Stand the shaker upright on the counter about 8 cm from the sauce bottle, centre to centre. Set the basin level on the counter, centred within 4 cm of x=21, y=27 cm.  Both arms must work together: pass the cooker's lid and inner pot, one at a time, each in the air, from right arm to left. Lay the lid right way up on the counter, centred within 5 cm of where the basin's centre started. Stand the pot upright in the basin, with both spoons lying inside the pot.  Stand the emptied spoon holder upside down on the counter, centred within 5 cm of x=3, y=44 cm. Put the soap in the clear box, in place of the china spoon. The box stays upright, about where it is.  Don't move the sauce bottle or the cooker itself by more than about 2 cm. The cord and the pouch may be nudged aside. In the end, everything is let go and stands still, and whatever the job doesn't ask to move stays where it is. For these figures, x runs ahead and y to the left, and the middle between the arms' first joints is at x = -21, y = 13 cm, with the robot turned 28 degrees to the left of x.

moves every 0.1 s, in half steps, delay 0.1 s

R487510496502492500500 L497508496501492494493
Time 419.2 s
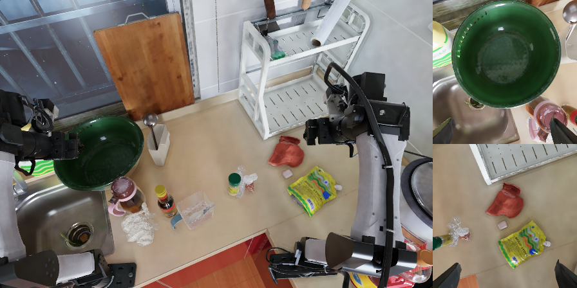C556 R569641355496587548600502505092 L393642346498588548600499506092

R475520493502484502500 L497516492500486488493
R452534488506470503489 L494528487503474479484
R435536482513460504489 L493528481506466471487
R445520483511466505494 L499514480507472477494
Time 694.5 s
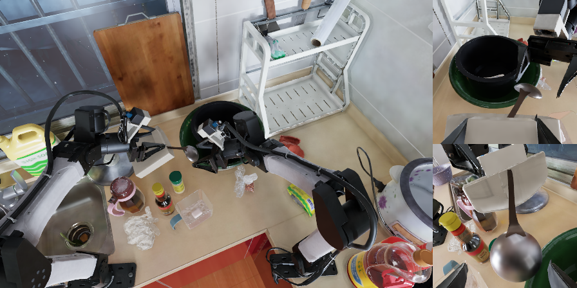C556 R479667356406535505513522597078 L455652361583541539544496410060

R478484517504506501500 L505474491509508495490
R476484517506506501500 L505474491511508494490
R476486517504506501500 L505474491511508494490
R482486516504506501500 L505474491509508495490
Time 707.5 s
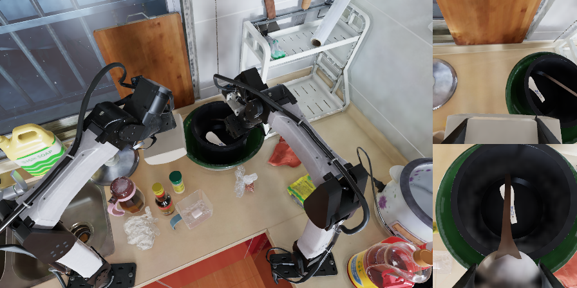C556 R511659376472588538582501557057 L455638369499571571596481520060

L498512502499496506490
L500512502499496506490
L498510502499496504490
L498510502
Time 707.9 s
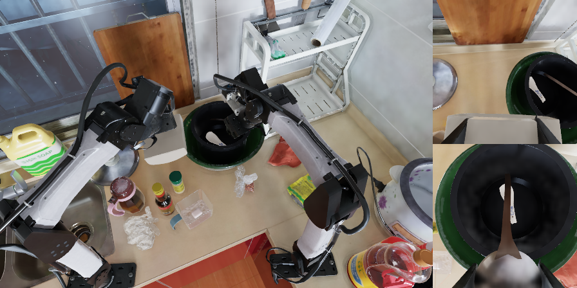C556 R511659377472588538582501557057 L456639369499571570596482520060

L498508502
L498508502
R494506501496508501500 L498508502
R490512503494514499500 L498508502
R483524506489526495500 L498508502
R479540509485536494500 L498506502
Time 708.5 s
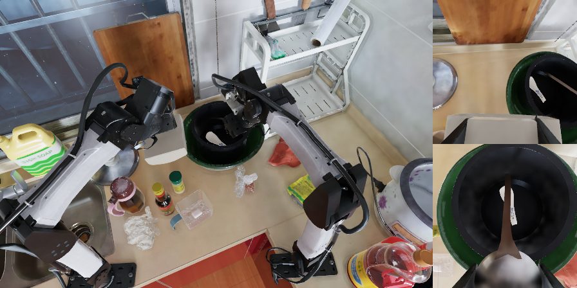C556 R510658377473588539584502554057 L456639369498571570596482520060

R479552509481542490500 L500504500
R483552510479548491500
R486550514481550492500
R486550516483550492500
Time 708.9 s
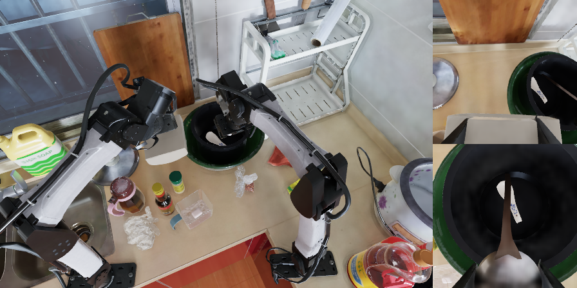C556 R505665378483592535592502538057 L455640369497572570596483522060

R490552517485542492500
R494550517487532494500
R500540512491524495500
R503534508493516495500
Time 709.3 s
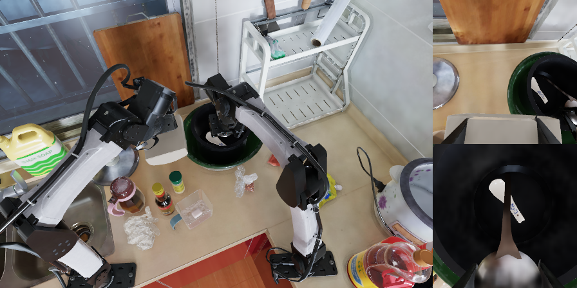C556 R502672381492595530598502519057 L455640369497571570596483522060

R503530506496510497500
R503530506496506497500
R503532504496504497500
R504538501493504495500
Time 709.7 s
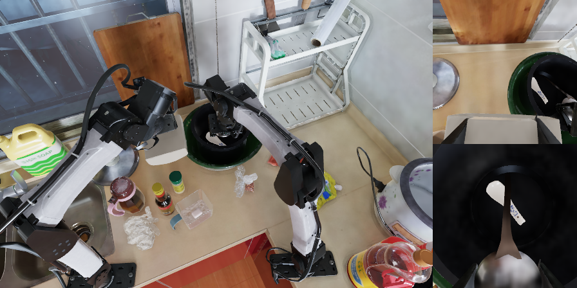C556 R501673382492595531599503516057 L455640369496571570596483522060

R506544499493504493500
R510550497491502491500
R509550495491502491500
R509544495491502493500
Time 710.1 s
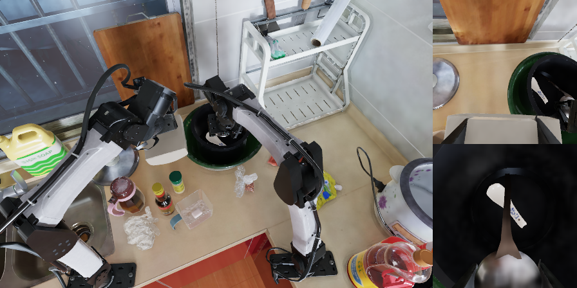C556 R501675383492595531599503515057 L455640369496571570596483522060

R509536495493502493500
R511534492493502493500
R511532492493502493500
R511530492493500493500
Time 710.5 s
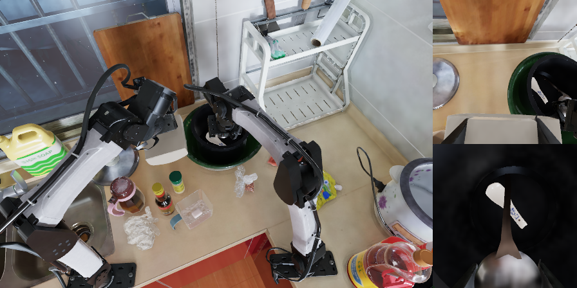C556 R501677383493595531599503515057 L455640369496571570596483522060

R509526495493500493500
R509526495493500493500
R509526495493500493500
R509524495493500493500
R509526495493500493500
R509522495493500495500
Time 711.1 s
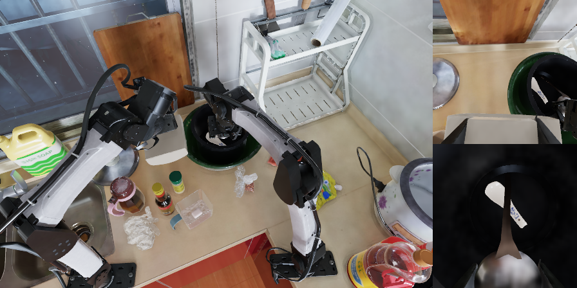C556 R501677383493595530599503515057 L455640369496571570596483522060

R509520495495500495500
R509520495495500495500
R509520495495502495500
R509518495495502495500
R509518495495500495500
R509518495495500495500
R509518493495500495500
R509518495495500495500
R509518493495500495500
R509518495495500495500
R509524495495500495500
R509528495495500495500
R509526495495500495500
R507520495495500495500
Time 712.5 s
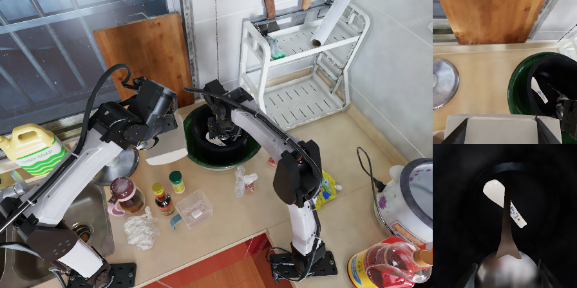C556 R501679383494595530599502514057 L455640369496571570596483522060

R507516495
R508516497
R507516495
R508516497
R507516495
R507516495
R508516497
R508516497
R507516495
R507516495
R507516495
R507516495
R507516495
R507516495496500497514
R508516497496500497512
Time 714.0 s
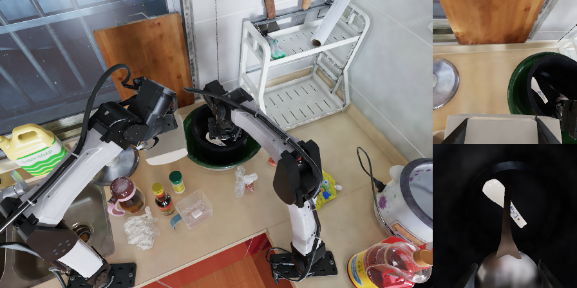C556 R501679383494595530599502514061 L455640369496571570596483522060

R508516497496500497507
R508516497
R506516497
R508516497
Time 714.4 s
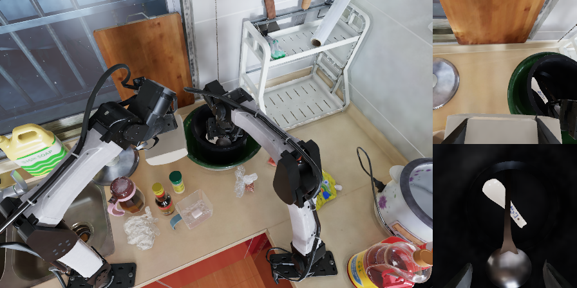C556 R501679383494595529599502514068 L455640369496571570596483522060

R505516495
R508516497
R509494491502502500500
R510470485506502503500
R511448476513498504500
R510420470521496507500
R509412459531486502500
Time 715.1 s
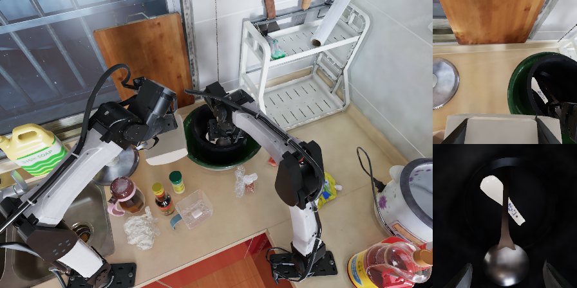C556 R502678381494595531599502515068 L455640369496571570596483522060

R509420448536478495500
R513440442536470485500
R517454443536468479500
R521464445535468477500
